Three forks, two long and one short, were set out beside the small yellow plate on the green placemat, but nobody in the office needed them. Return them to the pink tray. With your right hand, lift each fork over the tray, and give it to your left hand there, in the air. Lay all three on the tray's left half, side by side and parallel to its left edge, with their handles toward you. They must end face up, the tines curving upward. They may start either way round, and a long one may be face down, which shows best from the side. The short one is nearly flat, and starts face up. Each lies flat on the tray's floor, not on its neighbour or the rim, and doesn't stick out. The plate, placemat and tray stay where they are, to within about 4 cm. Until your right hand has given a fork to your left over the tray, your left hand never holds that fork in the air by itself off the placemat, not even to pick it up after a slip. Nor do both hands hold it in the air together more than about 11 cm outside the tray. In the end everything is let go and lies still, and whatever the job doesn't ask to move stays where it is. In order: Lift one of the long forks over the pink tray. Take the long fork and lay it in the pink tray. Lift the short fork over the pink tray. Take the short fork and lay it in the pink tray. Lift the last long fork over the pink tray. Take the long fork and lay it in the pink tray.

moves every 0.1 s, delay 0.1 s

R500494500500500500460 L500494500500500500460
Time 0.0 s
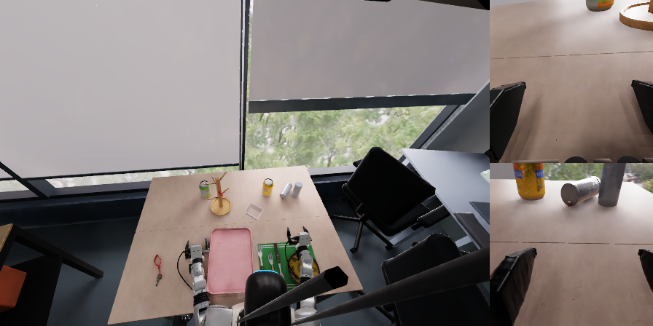C546 R573744364492508599600497508082e565730275 L441749349479517596598510520082e465734262

R500488500500500500460 L500489500500500500460
R497482497500497497460 L504481495500501500469
R496479495500494495478 L507476491500502499488
R492483492501489492491 L516479482500505498500
R489488491501486490500 L524485476500508497500
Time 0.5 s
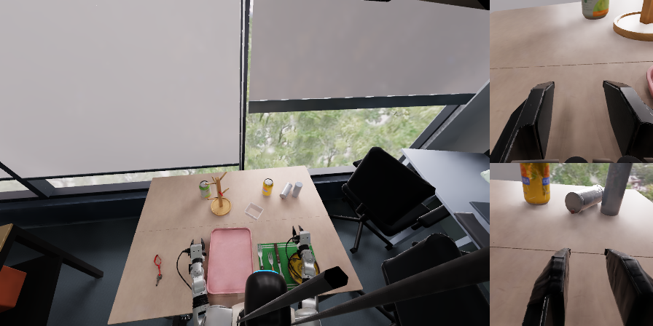C546 R572738363487509599599492513028e567730274 L443743347481518597598510517037e465734259

R491494492501489492500 L522491479500507497500
R492495492501489492500 L524493480501507497500
R492496491501488491500 L527496477501508497500
R493496491501488491500 L527497475501509497500
R491497491502488491500 L528494476502509497500
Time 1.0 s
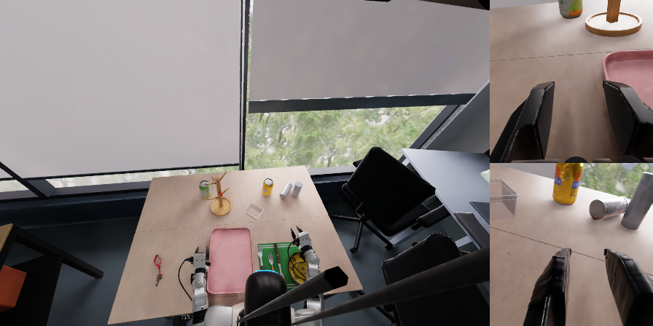C546 R568735360470511595592479532027e572729271 L452740335492519598600506507037e466732247

R491497490502488490500 L530494474502509497500
R493498491502489490500 L528495476501509497500
R492498489501487489500 L528495476501509497500
R490497488501484488500 L530496474501509497500
R494498491501489491500 L522497481501506497500
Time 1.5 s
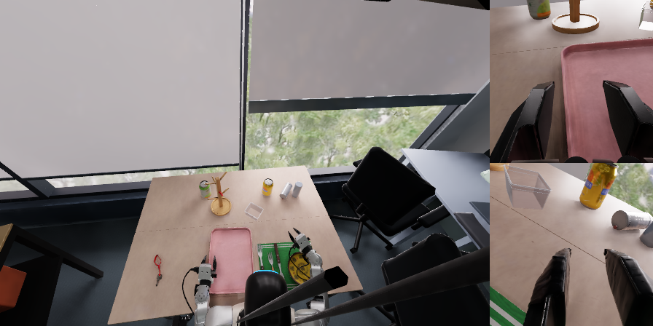C546 R563734355453516587580465549027e576727271 L464739324506518598600502494037e470728236

R493498491501489491500 L514496489502505499500
R492498490502486489500 L509498492501503499500
R491497487502483486500 L506500494
R490497487502482486500 L503501496
R490498487502483486500 L501501498
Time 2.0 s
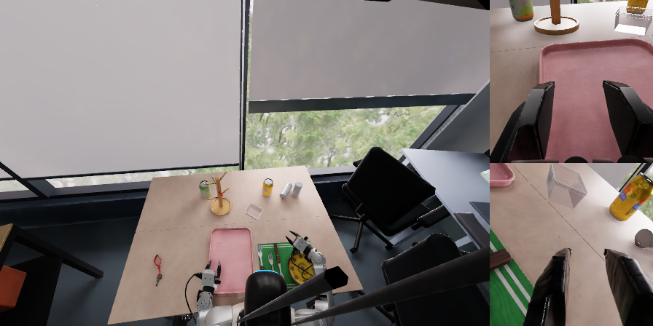C546 R557734350438525574558452566027e579723271 L469738320512516598599499488037e472725231

R489498487502483487500 L500501498
R490499487502483486500 L500502498
R490499487502482486500 L500502498
R491499487502482486500 L500502498
R491500487502483486500
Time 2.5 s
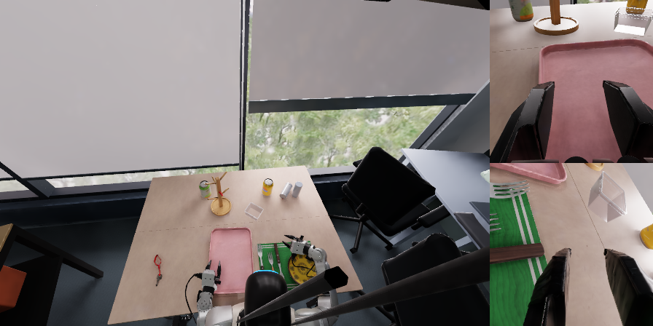C546 R551734344426540554525442577027e582719274 L469738319512516598599499488037e472725230

R491500487502483486500
R491499488502483486500
R491498488502482486500
R491499487502482486500
R491500487502483486500
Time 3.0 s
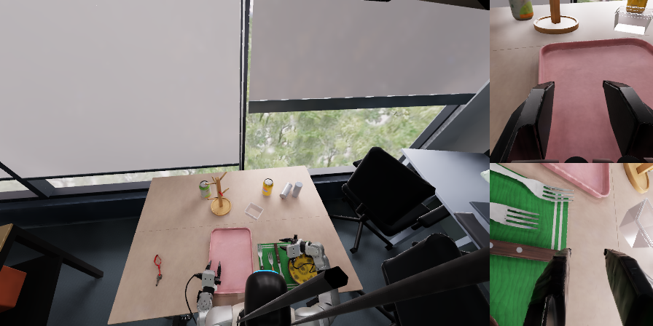C546 R545735338424556532488439578027e583716278 L469738319512516598599499488037e472725230

R491501487502483487500 Le495498499
R491501488502483487500 Le495498499
R491502488502483486500
R490502488502483486500e502483512
R490502488502482486500e502481513
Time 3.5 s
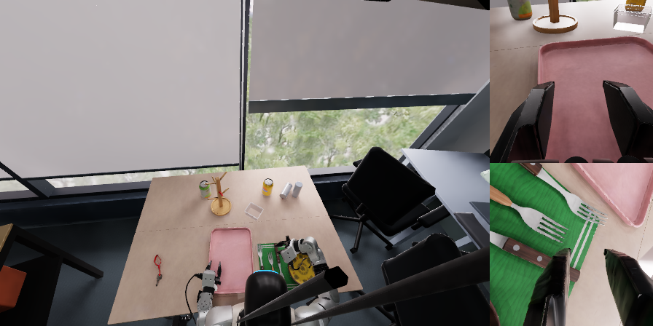C546 R540737331432572512454444569027e582712283 L470738319513517598599500487037e471724230

R489503487501482487500
R487503486500482488500
R489502487501483487500
R490502489502483487500e494486514
R490502489502483487500e494483515
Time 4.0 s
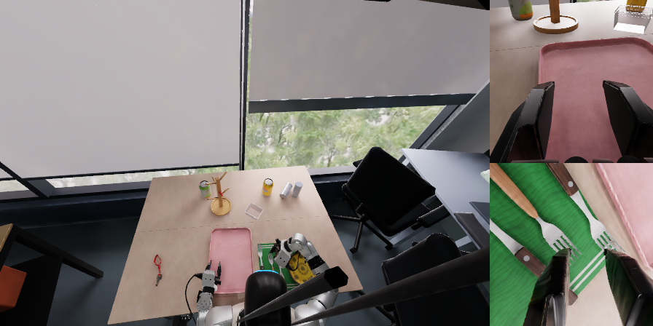C546 R534738325448586495424457549027e580707289 L469738319512517598599500488037e471724230

R491504488501484487500
R488506486500484487500
R489505488501483487500
R490504491502483486500e484487516
R491504492502484487500e484485515
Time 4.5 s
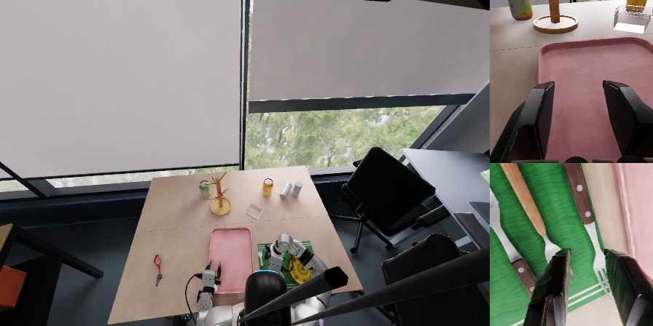C546 R529741319472595485406476524027e576703296 L469738319512517598599500487037e471724230

R494503494501490492500
R493503493499492494500
R493501495500493494500
R492500497501492494500e487486510
R495499500502495495500e491483508
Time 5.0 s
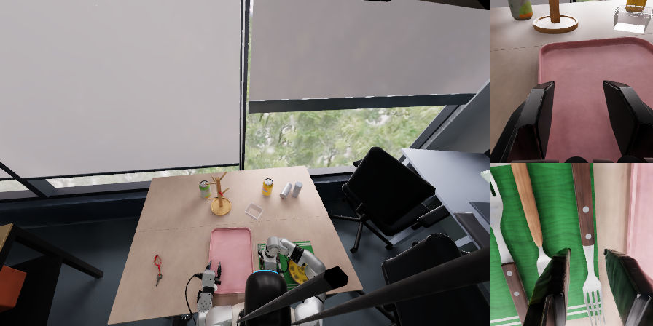C546 R526743314490598482401490504027e570700300 L469738319512517598599500487037e471724230

R495500498500496496500
R494502496499496496500 Le495498499
R492500497500494496500 Le495498499
R494497501501497497500e491485506
R496497503e494482505
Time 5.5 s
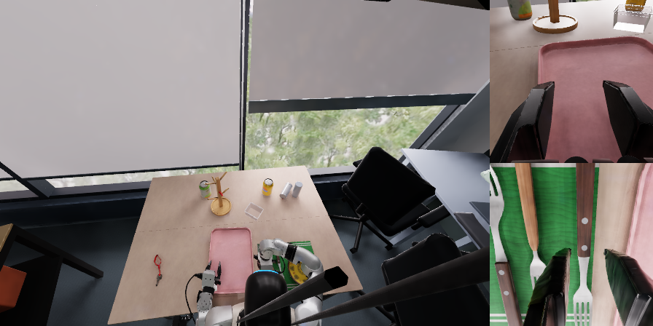C546 R524745312501598482400499492027e566696303 L469738319513517598599500487037e470724230

R497498502500501500500
R497499500
R496496503
R495495504501502502500
R495495504501502502500
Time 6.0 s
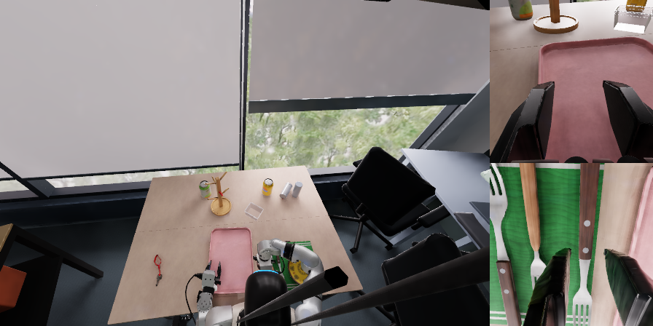C546 R525745312504598482400502490027e564692304 L469738319512517598599500488037e470724230

R495495504501502502500
R496496503
R496497503
R498498502
hold
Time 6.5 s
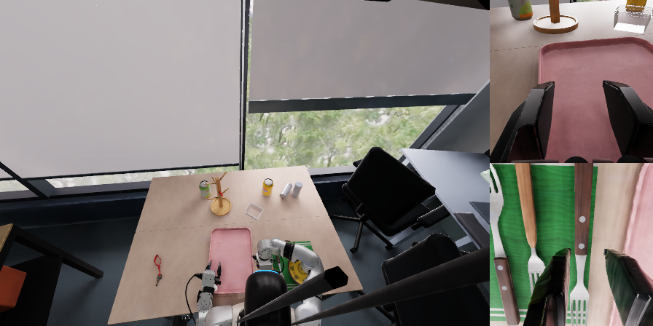C546 R524744312503598482400501492027e564692305 L469738319512517598599500487037e470724230

hold
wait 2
R501505501498500500500
R502510501496500500500
R503519501494499500500
R504525500494499499500e490505502
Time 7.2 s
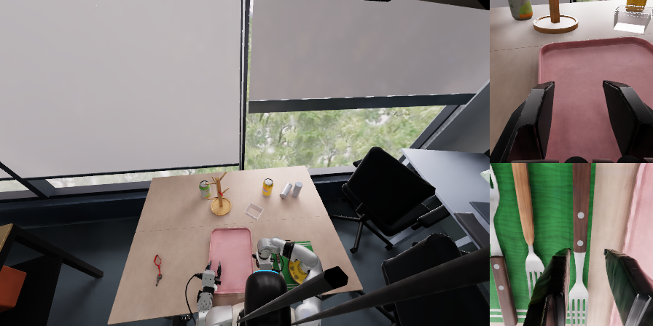C546 R523746313501598480400500492027e563693305 L469738319512517598599500487037e470724230

R504523500496499498500e491501502
R506519500
R504513499
R503509499
R503506498
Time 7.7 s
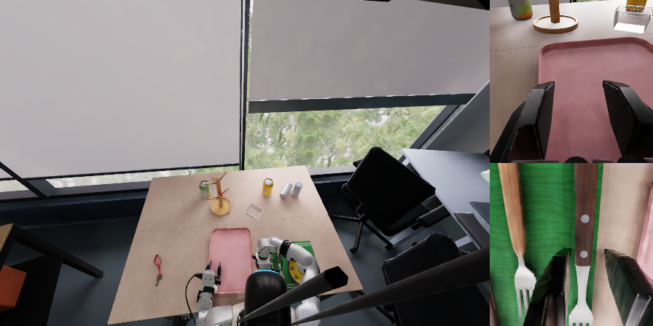C546 R524753314501597476400499492027e560694305 L469738319512517598599500487037e470724230

R503505498
R503504498e499495501
R503504498e499495501
R503503497500500499473
R501503498499500500473
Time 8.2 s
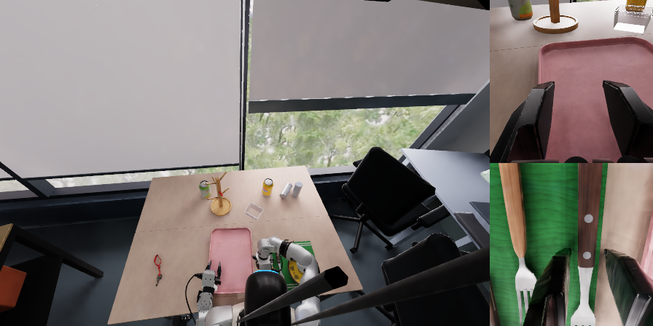C546 R524753314503597476400501491020e559693306 L469738319512517598599500487037e470724230

R499502498499500501488
R500502498499500500488
R499502498500500500488
R499496498 L503499499500502501500
R500489498 L505499498500503502500
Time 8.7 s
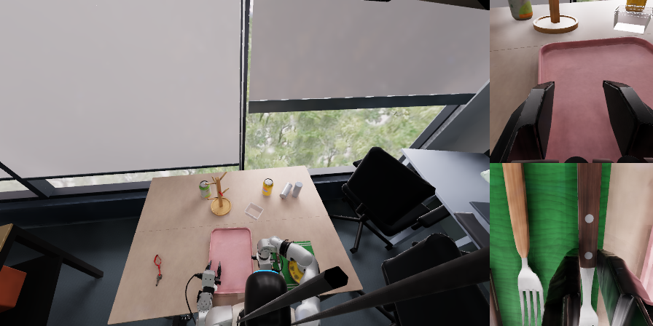C546 R525753314503597476400501491013e560693306 L469738319513517598599500487037e470724230

R496478501500502501490 L510497497500506505500
R493470506502505501490 L515495497501508507500
R483471512505510504490 L519493496501510508500
R476476517507515505490 L520493495501511508500
R470482522510518506490e488483502 L520493495501512508500
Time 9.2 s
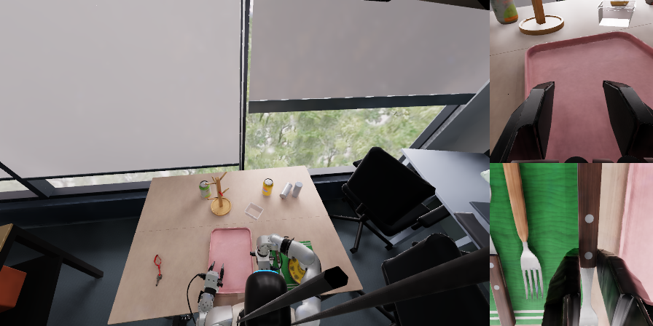C546 R521744316499598479400499498013e559688306 L474737317521518596597506478037e468722229

R467484525511520507490e485485502 L520494495501511509500
R468487527511522507490 L520494496501511509500
R470489526510522506490 L519495496501511508500e487494501
R479490520508515505490 L513497498500507505500e489496501
R482490519507513505490 L509499500500505504500
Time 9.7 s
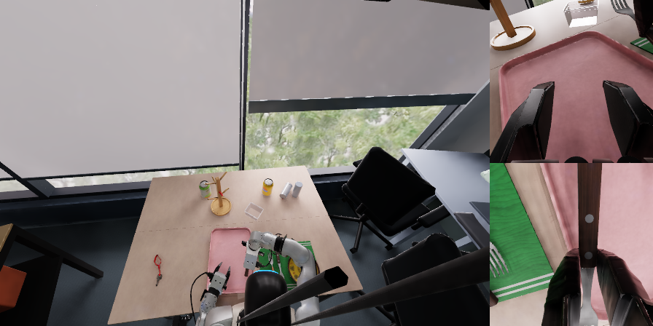C546 R508739325488599495404489524013e553683307 L482736315535521591590518461037e464720228

R483490518507512504490 L507500502500504503500
R482489518507512504490 L506501502501504504500
R486490516507510504490 L505501502500504503500
R489491514506509504490 L503502502500503503500
R490492512505507503490 L502503502
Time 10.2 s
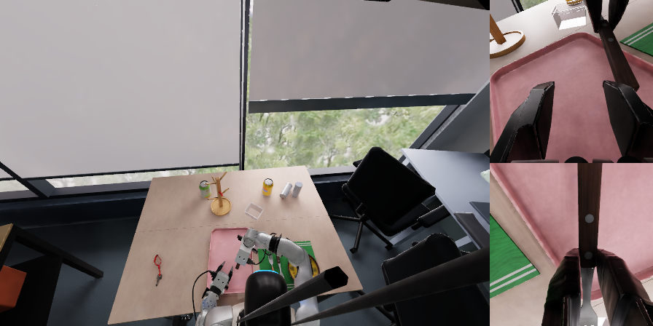C546 R501737331483598505409482537013e549683307 L485735315540522589587522456037e461720230

R491492511504506502490 L501503501
R492492510504505502490 L500502501
R493493510504505502490 L500502501
R494493509504505502490 L500501502500501501500
R495493508504504502490
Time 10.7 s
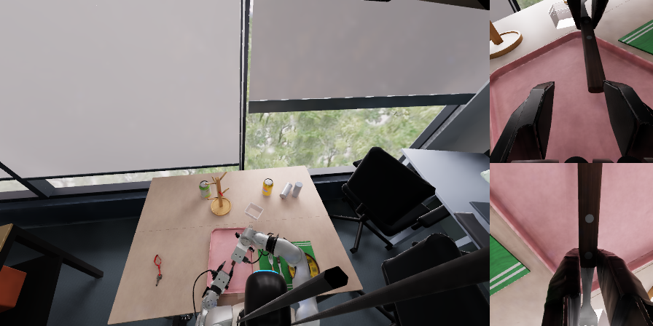C546 R498736334482598510412479543013e546683307 L486736316540523589586523455037e461720231

R496493507504503502490
R497494506503502501490
R498495504
R499495504
R499495505
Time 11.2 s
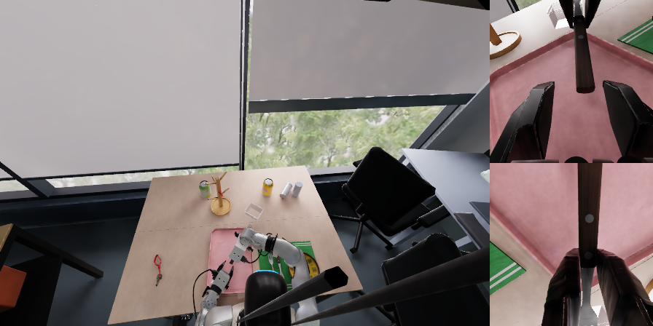C546 R497736334481597512414478545013e545683307 L486736316541523588586523454037e461721231

R499495504
R500496504
R500497502
hold
hold
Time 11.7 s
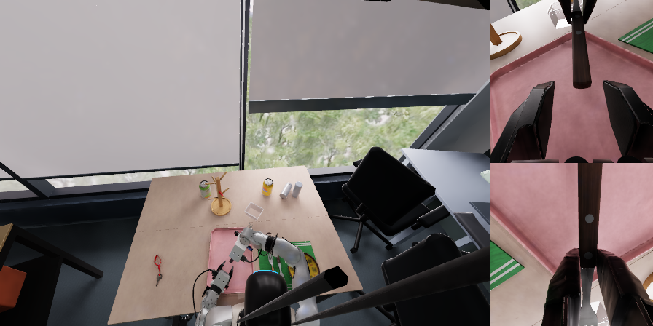C546 R496734335481597513414477545013e545682307 L486736316541523588586523454037e461721231

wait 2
L503501504
L505502509
L509505516500499500500
L512505521
L511506518
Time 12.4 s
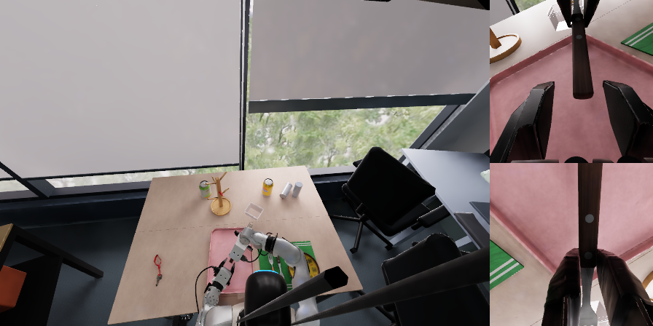C546 R496734335481597513414477545013e545682307 L488737320541522589586524455037e461724235

L509506513
L505504506
L503502503
hold
hold
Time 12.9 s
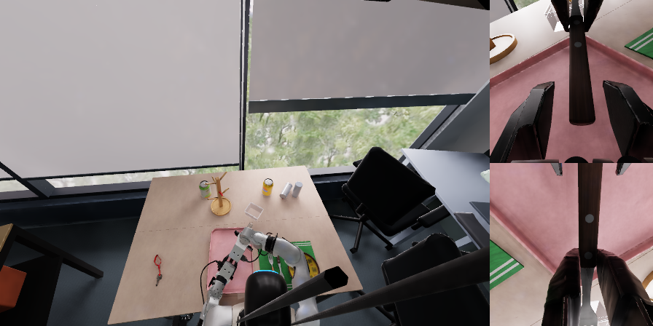C546 R496734335481597514414477545013e545682307 L490738325540524588586524455037e462728241

L501499500500499499463
L502499500500500499463
L502499500500500500479
L501499500501500500485
L501499500501500500485
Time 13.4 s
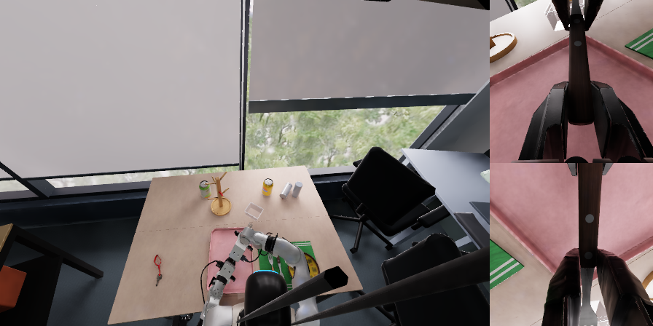C546 R496734336481597514414477546013e545682307 L490738325540524589586523455015e462728241

L501499500501500500485
hold
hold
R500501500500500500514
R500501500500500500514
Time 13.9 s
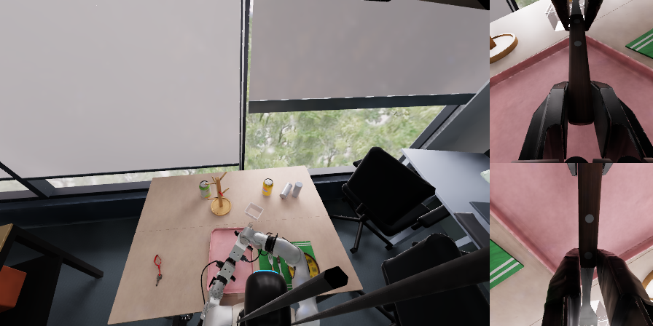C546 R496734336481597514414477545014e545682307 L491738325539524589586524456015e462728241

R500501500500500500511
hold
hold
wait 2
R502496499
R503491499
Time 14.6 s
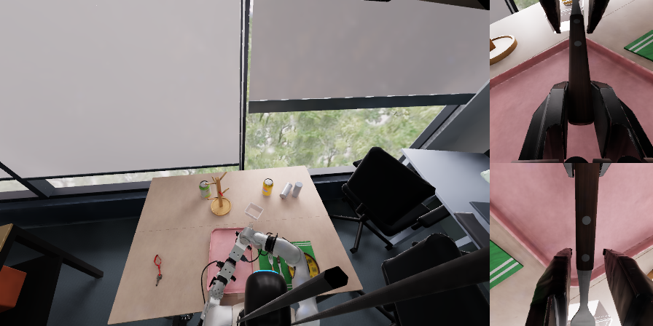C546 R496734336481597514414476546026e546682307 L491738325540523589586524455015e462728240

R511487495498496499500 L497501499499499499490
R517486491497494499500 L494501498498497498490
R526496484495489497500 L486503495497492497490
R529505478494484496500 L481504493496489495490
R524509480494486496500 L483501495497490496490
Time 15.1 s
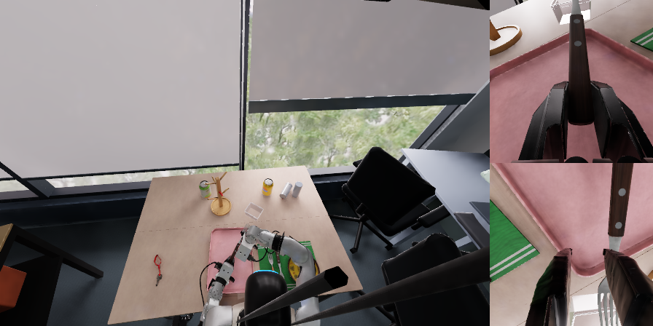C546 R504730333482598510411479540026e552679306 L488740323534526590589521460015e463727238

R526513480494485495500 L480501494497489496490
R529514479494484494500 L477503492496487495490
R530514481495485495500 L477504492495487494490
R530515479494484495500 L477503493495487494490
R532516479494484494500 L475504492495486494490
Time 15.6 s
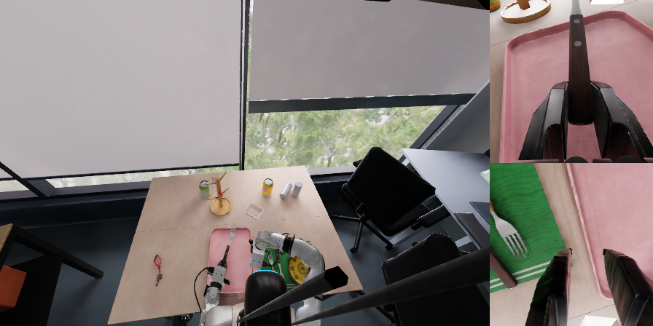C546 R516735325487599498403488521026e562680305 L478742321519531593597512477015e467725233

R530514480494485494500 L477504491495487495490
R528514481494486495500 L481504493496489496490e501496495
R526513482494487495500 L486504495497490496490e500497497
R523512484495488496500 L489505496497491496490
R519509486496490497500 L491505496497493496490
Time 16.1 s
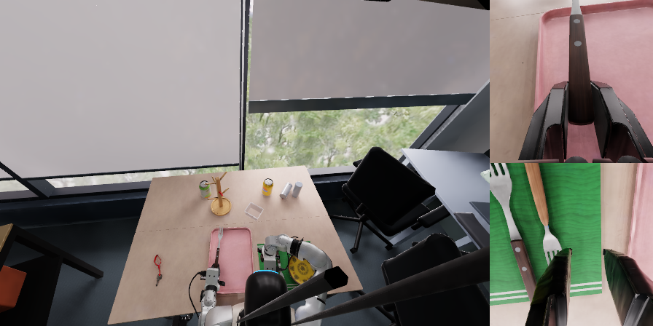C546 R528740317495599489400496502026e568681303 L469744318504536593600504494015e469724231

R514507490497493498500 L494504496498495498490
R511506491497494498500 L496502498499497499490
R510506492497495498500 L498502499499497499490
R510506492497496498500 L499502499
R510506492497496498500 L499502499499498499490
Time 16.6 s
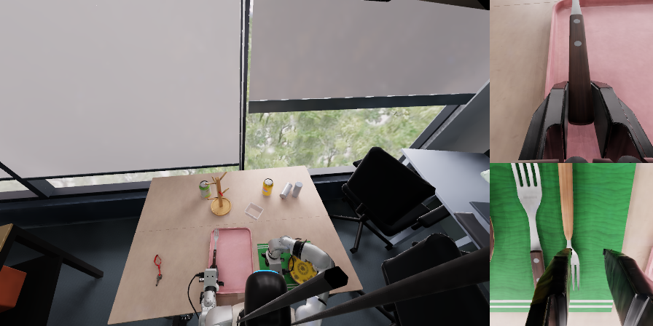C546 R534743314500599486400499493026e571682302 L467746317498539592600502502015e470725231

R509505492497496498500 L500502500499498499490
R509505493498496499500 L500502499
R507504494498497499500 L501502500e495498500
R505504495
R504503495
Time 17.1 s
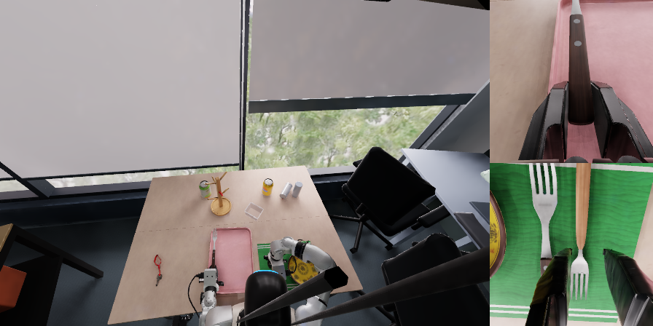C546 R536744312502599484401500488026e572683301 L466747317495540592600502504015e470725231

R503503496
R502503496
R502503496
R502502496
R501502496
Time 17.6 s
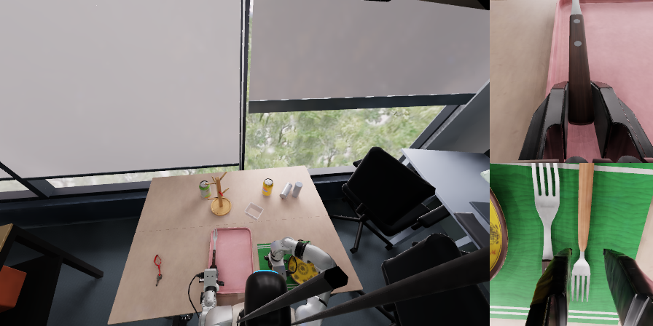C546 R537744312502599484401500487026e572683301 L466747317496540592600501504015e469725231

R501501498
R501501498
hold
hold
hold
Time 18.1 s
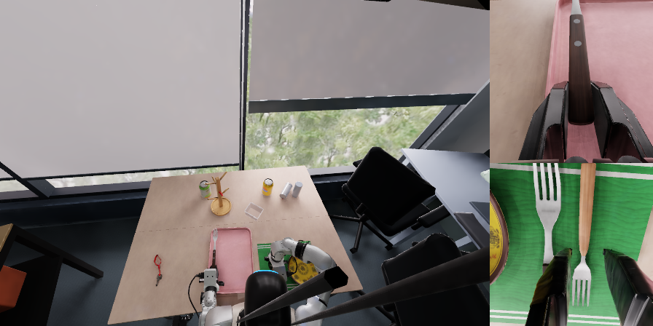C546 R537745311503599483401500487026e572683301 L466747317496540592600501504015e469724231

hold
R500505499497500499500 L500503498497499499490
R500510498495501499500 L501507496495499499490
R501517499494501499500 L501512496492500499490
R501522499495502499500 L501514497492501499490
R501519501 L501513497493501499490
R501514503 L499511498495499499490
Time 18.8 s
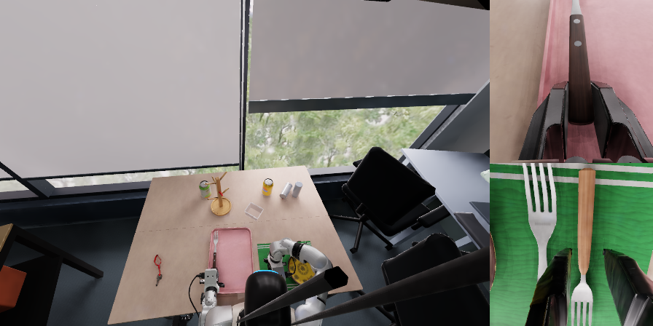C546 R537751310503597475401500489026e570687302 L467751315497548588600500504015e469725232

R501508503 L499507499497499500490
R501506502 L499504500
R501503501 L500503499
R500503501 L500503499e494498500
R500503501 L500502499e494498500
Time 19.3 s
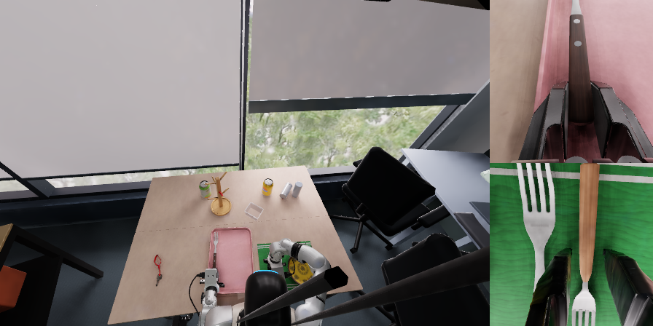C546 R537753310503597475401500489026e569689302 L467753315496550586600500504015e468725232

R501503501 L500502499
R501503501500500499474 L500502499499500499514
R500503501500500499474 L500502499499500500507
R496503500500501502488 L500502499
R496503500500501502491 L499502499
